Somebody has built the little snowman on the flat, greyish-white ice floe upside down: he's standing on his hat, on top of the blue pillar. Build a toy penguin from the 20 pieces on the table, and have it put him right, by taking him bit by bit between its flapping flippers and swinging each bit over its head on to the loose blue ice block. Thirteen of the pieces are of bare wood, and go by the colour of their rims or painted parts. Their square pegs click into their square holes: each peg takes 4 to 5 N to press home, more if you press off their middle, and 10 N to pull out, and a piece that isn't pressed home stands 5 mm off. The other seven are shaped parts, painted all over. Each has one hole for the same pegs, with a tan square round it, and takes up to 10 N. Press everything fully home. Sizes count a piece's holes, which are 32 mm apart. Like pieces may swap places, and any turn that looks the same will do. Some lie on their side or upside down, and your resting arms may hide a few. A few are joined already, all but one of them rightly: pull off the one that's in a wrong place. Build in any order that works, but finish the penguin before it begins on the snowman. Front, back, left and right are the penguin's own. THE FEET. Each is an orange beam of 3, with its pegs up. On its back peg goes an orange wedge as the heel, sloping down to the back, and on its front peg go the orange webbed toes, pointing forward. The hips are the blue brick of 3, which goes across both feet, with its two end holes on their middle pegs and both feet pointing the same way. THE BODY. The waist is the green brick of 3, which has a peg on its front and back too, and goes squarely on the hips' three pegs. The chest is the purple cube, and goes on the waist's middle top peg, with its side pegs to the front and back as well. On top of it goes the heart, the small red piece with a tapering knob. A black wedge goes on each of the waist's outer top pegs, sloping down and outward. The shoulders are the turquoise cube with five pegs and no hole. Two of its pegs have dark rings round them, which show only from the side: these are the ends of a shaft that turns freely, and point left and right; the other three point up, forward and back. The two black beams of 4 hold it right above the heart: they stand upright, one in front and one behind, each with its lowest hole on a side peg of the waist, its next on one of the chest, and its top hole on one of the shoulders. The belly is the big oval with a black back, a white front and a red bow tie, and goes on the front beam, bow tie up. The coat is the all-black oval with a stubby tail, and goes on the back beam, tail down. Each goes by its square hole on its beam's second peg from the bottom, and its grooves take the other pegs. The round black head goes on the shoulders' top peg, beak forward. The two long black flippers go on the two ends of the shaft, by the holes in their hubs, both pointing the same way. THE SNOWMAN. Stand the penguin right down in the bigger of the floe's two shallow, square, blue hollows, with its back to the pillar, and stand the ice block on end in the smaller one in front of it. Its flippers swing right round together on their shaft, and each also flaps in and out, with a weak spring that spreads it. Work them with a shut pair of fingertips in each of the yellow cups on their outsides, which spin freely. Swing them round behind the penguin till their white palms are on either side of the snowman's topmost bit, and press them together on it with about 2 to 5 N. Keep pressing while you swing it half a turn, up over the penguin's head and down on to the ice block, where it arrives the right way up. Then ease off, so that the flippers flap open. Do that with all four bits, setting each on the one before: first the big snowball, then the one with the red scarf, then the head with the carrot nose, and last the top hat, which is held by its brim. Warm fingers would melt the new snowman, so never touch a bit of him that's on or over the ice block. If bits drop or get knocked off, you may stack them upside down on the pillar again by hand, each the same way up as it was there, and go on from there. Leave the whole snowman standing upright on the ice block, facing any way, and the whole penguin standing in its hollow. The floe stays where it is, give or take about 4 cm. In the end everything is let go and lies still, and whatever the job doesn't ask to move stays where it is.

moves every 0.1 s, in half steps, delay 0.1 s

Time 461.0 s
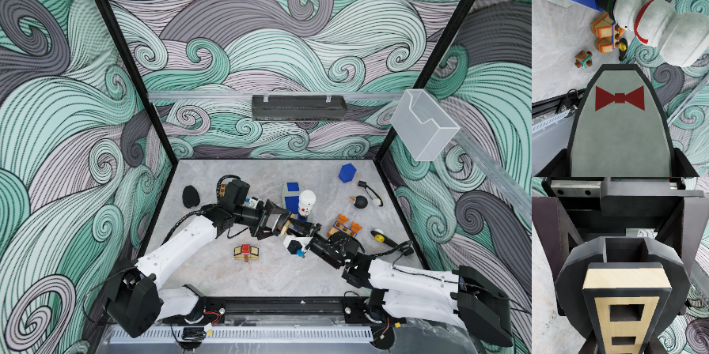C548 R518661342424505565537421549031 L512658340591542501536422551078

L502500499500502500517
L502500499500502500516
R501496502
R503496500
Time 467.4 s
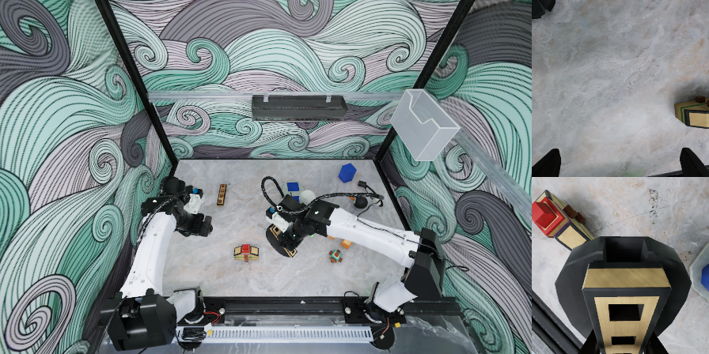C548 R516683335473595514567509574031 L438675343508596527599496485094

R528544468454538463490 L488510495494500508500
R531542468456538461490 L489508496492498507500
R532540467456538459490 L490508495494498505500
R534538466458538457490 L490508495494498505500
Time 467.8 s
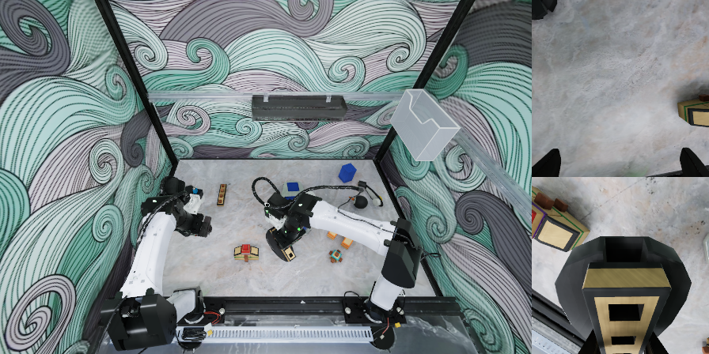C548 R515687334486599501580511560031 L438674343507596526599497484094

R535538464459540456490 L490510495494498505500
R538540464462536456490 L490510495494498505500
R538542464465532459490 L490510495494498505500
R538544467471524467490 L490510495494498505500
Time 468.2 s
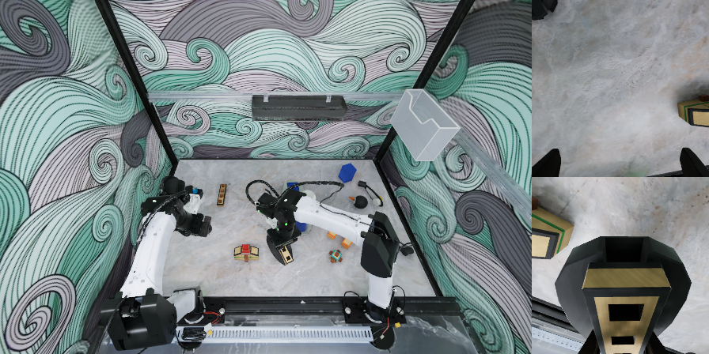C548 R515691333499599489589506545031 L438674343507596526599497484094

R536542471478516474490 L490510495494498505500
R533538474482512479490 L493510495494500505500
R533540474483508480490 L496508495494500502500
R532538475483506480490 L497506497
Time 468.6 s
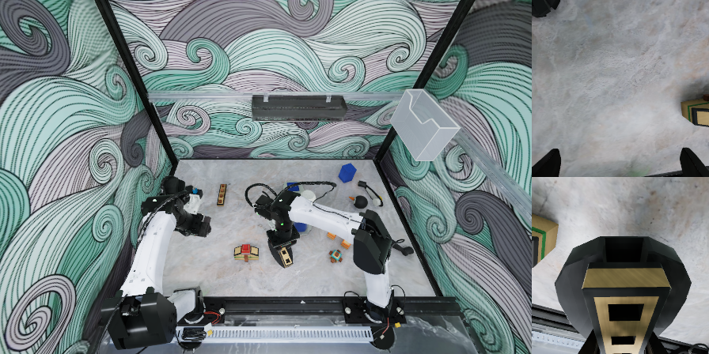C548 R515694332503599484592504538031 L437675343505597525599499485094

R530540477484504482490 L500504497
R530540479486504483490 L500504497
R531542478486504483490
R530542479486504483490
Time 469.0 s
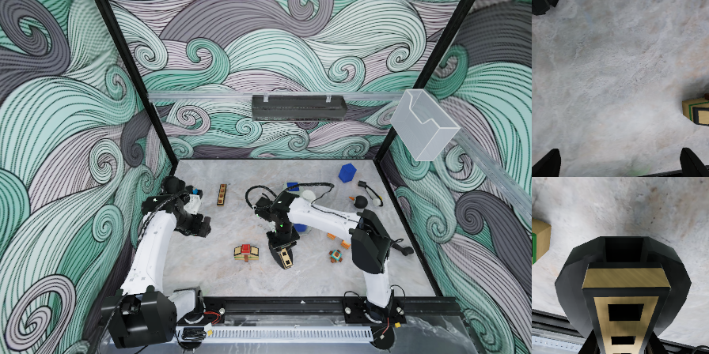C548 R516697332503599483593503537031 L437675343505597524599499485094

R527536479486504483490
R528530481486504483490
R530526479486504483490
R531524478486504483490
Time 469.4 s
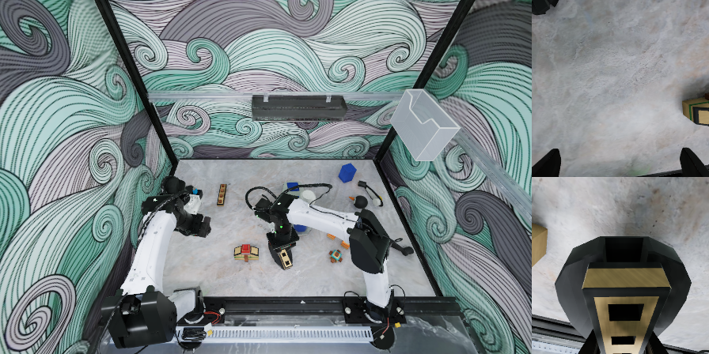C548 R515699332503599483593503537031 L437675343505597524599499485094

R531524478486504483490
R533524477486504483490
R533524477486504483490
R533524477486504483490
R533522477486504483490
R533522477486502483490
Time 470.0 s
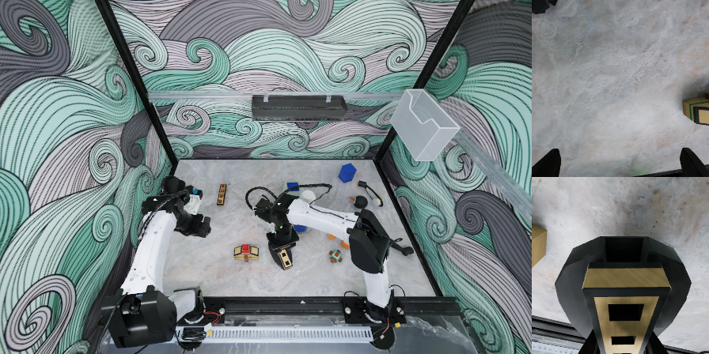C548 R515699332503599483593503537031 L437675343505597524599499485094

R533522477486502483490
R533522477486502483490
R533522477486504483490
R500500500500500500490 L500500500
R500500500
hold
R505498496
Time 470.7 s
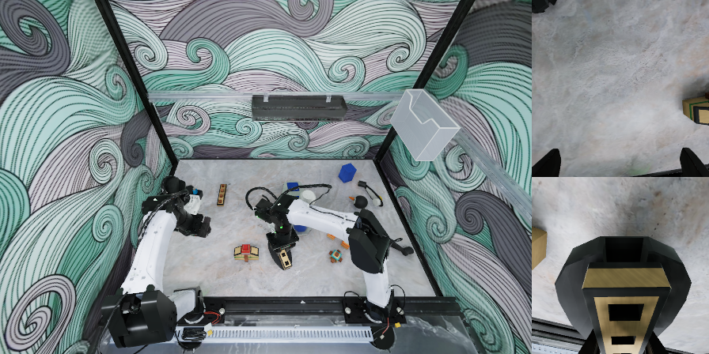C548 R515700333502599484593504537031 L437676343505597524599499485094

R510498494
R512498492496500495490
R513498491495500494490
R513498491495500494490
R513498491495500494490
R513498491495500494490
R513498491495500494490
R512498492496500495490
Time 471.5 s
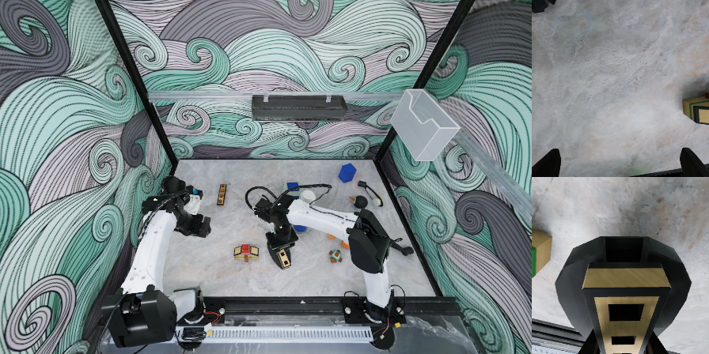C548 R514700333501599484593505537031 L437676342505597523599499484094

R509498492
R506498495
R505498496
R505498496
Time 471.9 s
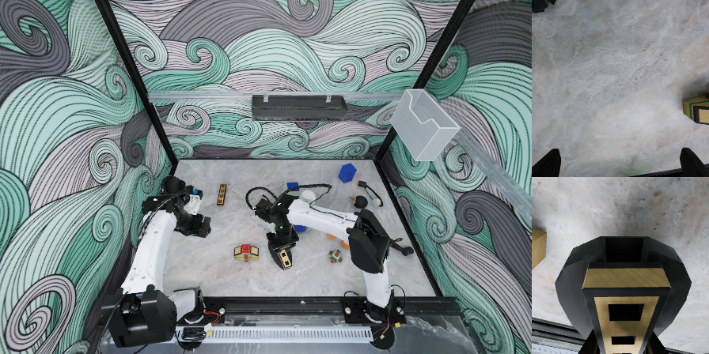C548 R515700333503599483593504537031 L437676342505597523599499484094

R508500493496500495490
R511502491495500494490 L498500501
R517506486492502491490
R520510483490502488490
R523514480488502486490
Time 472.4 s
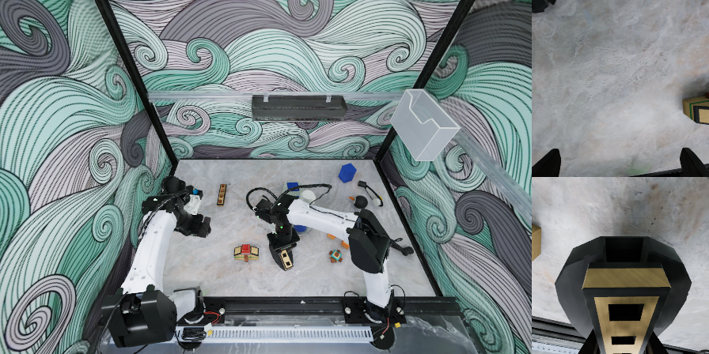C548 R516699332504598482593503537031 L437676342505597523599499484094

R524516479488502484490
R523518480488502484490
R521518482490502485490
R520516483488502486490
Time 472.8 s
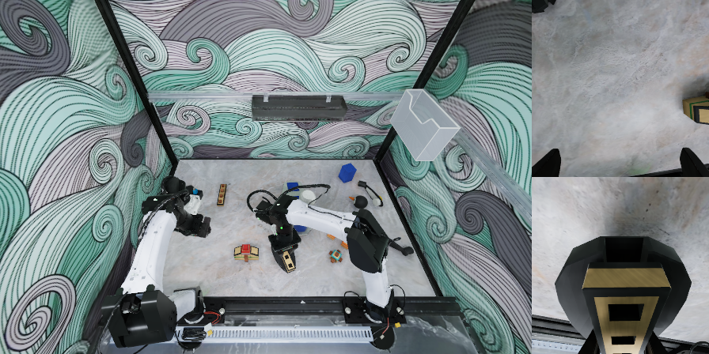C548 R518700330509597479593500536031 L437676342505597523599499484094

R512510490493502492490
R505506493496502495490
R503506497
R503506497
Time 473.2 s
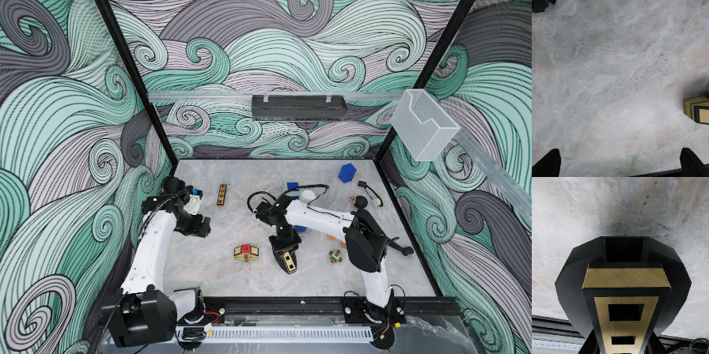C548 R519701330510597477593499536031 L436676342505597523599499484094

R503506497
R503506497
R503506497
R503506497
R503504497
R503502497
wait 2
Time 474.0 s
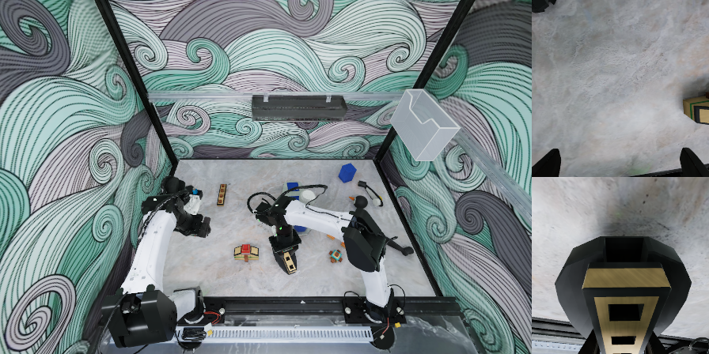C548 R519702329511597477593498536031 L436676342505597523599499484094

hold
R502500499
R498500501501500502490
hold
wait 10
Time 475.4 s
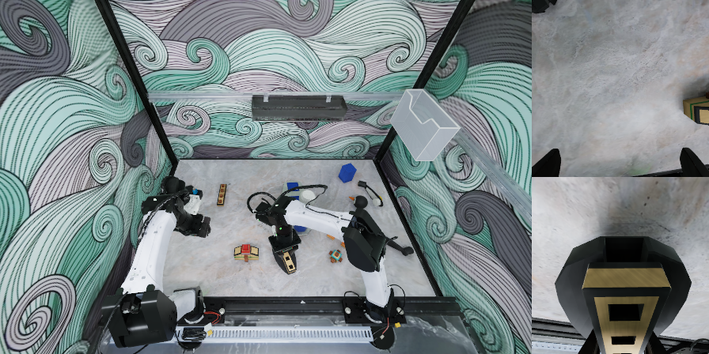C548 R519702330511597477593498536031 L436676343505597524599499484094

hold
R502506499
R502514499
R502520499
R500524500
R498518501
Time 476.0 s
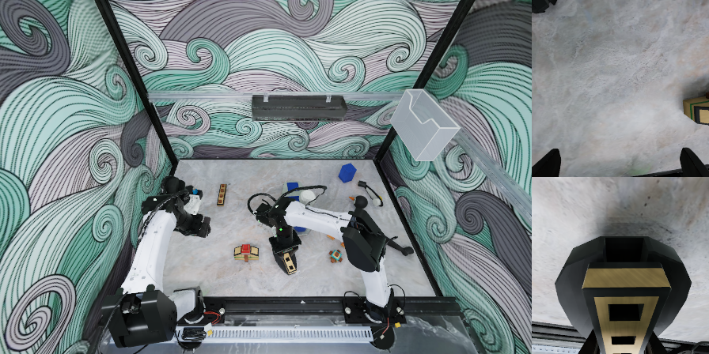C548 R519703329511597477593498536031 L436676343505597524599499484094

R497518503
R497520503
R500524500
R503526500
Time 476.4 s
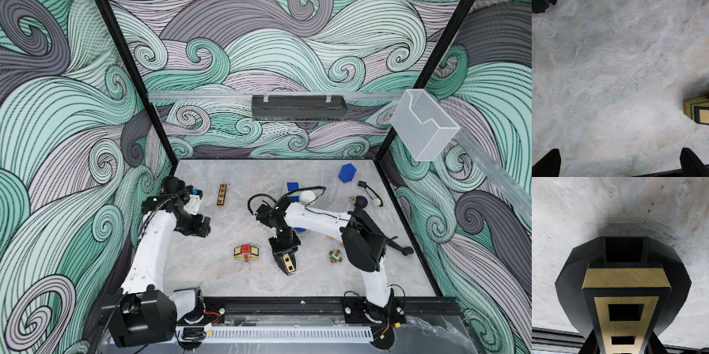C548 R519705330510597478593499536031 L436676343505597524599499484094

R500528500
R500524500
R500520500
R503516500
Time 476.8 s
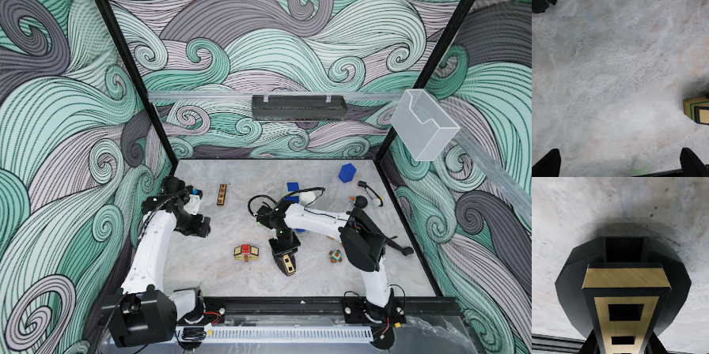C548 R519707330509597478593499536031 L436676343505597524599499484094

R503514500
R503514497
R503514497
R504514499
R503514497
R503514497
R503514497
R503514497
R503514497
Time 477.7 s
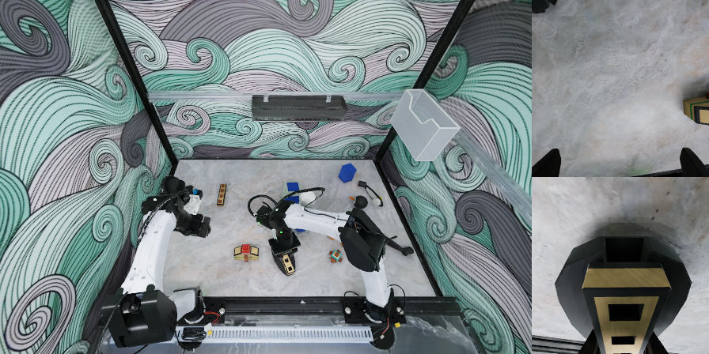C548 R519707330509597478593500536031 L436676343505597524599499484094

R503512497
R502506499
R502504499
R502504499
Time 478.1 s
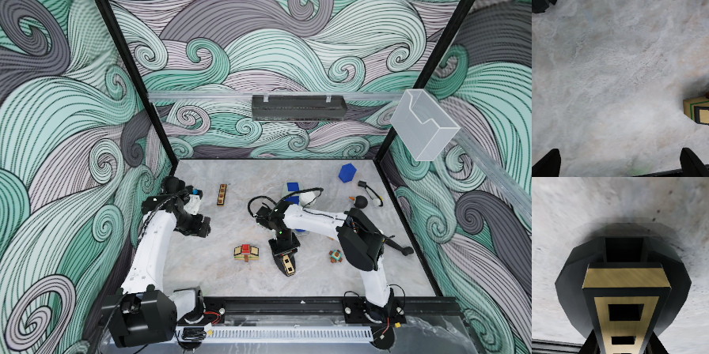C548 R519709330510597477593499536031 L436676343505597524599499484094

R502504499
R502504499
R502504499
R502504499
R502504499
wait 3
R502502499500502500518 L495500497501496502500
R502502499499502498518 L489500496501494502500
R501492502500500500516 L472500490501486502500
R497478505 L457500484501478502500
R495460510 L441498477501470502500
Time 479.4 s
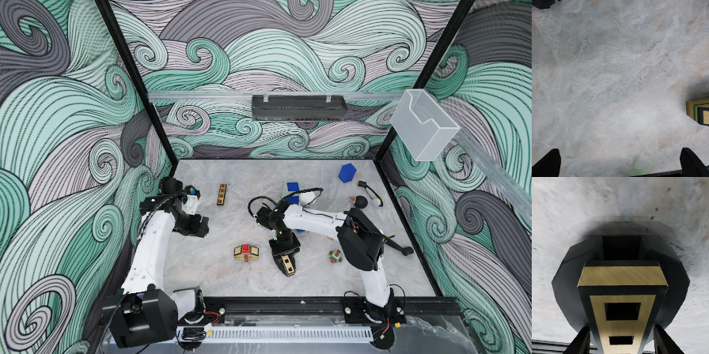C548 R519709330510597477594498535047 L434676342504597523599499489094

R493442514 L431498472501466502500
R493432517501496502500 L426498469501462502500
R496434514501492502500 L426498466500464500500
R497450505503478500500 L437498470500470500500
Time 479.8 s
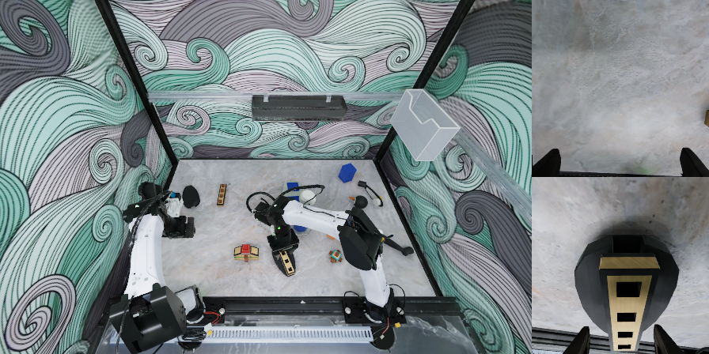C548 R517703332509597477594499535047 L422676339498597524599499511094

R496462501504466502500 L448498474500474500500
R492470499507456502500 L469498482500484500500
R486472499510448505500 L480498489500488500500
R480472499512442505500 L490498495
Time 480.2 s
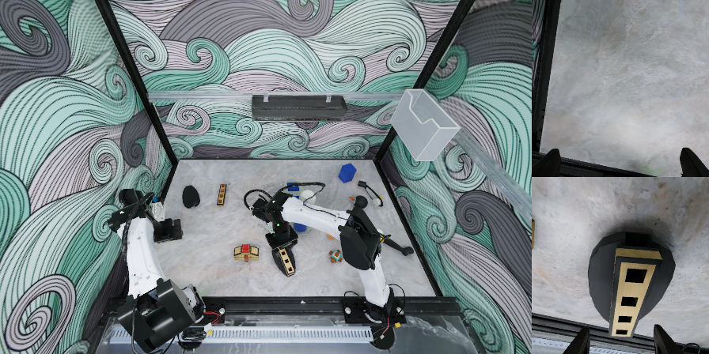C548 R516700332511597479589500546047 L413676335494597524596499527094

R480472501512440505500 L496498498
R480472504512440505500
R481472506512440505500
R481472506514438504500
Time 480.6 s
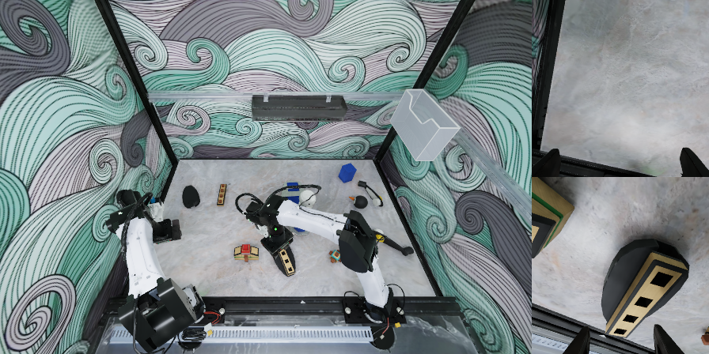C548 R512698331513598486573500568047 L412676334494597524596499528094

R478472506514438504500
R477472504514438504500
R478472506513438502500
R478470506513438502500
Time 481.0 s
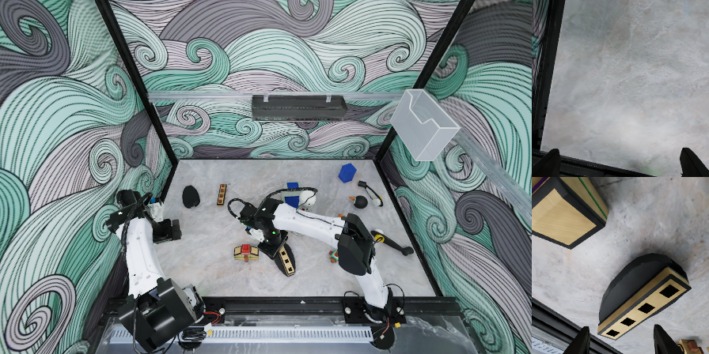C548 R509697331514599493555499584047 L412676334494597524596499528094

R477470507513438502500
R477470507514438501500
R477470504513438500500
R476470505513440500500
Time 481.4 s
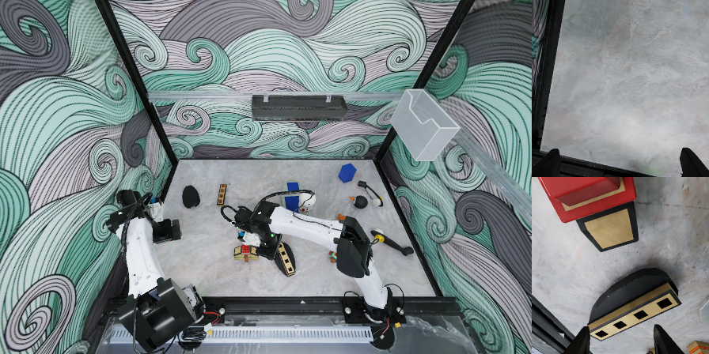C548 R506695331514599501526495596047 L412676334494597524596499528094

R476470505511440498500
R476470505513440497505
R477470504513438497505
R479468503513438497500
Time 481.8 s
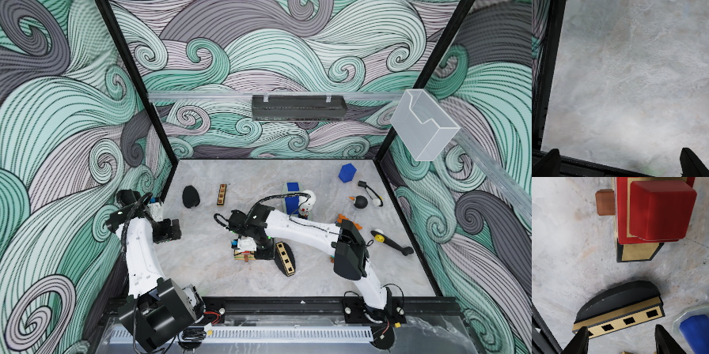C548 R502694331514599509500491600051 L412676335494597524596499528094

R477468504513438497500
R473468505515438495500
R473468505515438495500
R474470504513440494500
